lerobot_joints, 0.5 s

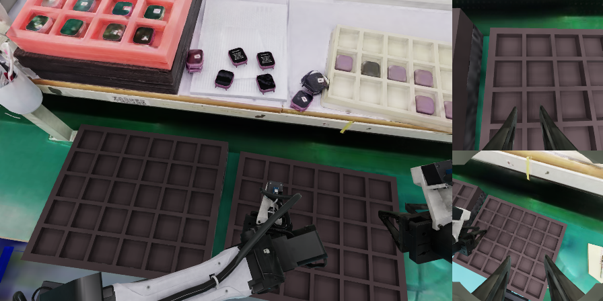R joints -15 70 74 -65 -19 -29, 289 -319 248, 54 20 -82, 34 -94 -1, 50. L joints -65 124 97 -44 -29 -58, 278 -104 78, 57 -6 -82, -5 -100 4, 32. Camera 170 -23 699, 40 6 -92, 14 -99 0
{"right_j1.pos": -14.9, "right_j2.pos": 69.9, "right_j3.pos": 74.4, "right_j4.pos": -65.0, "right_j5.pos": -18.9, "right_j6.pos": -29.3, "right_grip.pos": 54, "left_j1.pos": -65.3, "left_j2.pos": 123.7, "left_j3.pos": 96.5, "left_j4.pos": -43.9, "left_j5.pos": -29.0, "left_j6.pos": -57.8, "left_grip.pos": 35}

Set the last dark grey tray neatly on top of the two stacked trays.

{"right_j1.pos": -14.9, "right_j2.pos": 69.9, "right_j3.pos": 74.4, "right_j4.pos": -65.0, "right_j5.pos": -18.9, "right_j6.pos": -29.3, "right_grip.pos": 54, "left_j1.pos": -65.7, "left_j2.pos": 124.6, "left_j3.pos": 95.4, "left_j4.pos": -43.7, "left_j5.pos": -30.6, "left_j6.pos": -57.8, "left_grip.pos": 35}
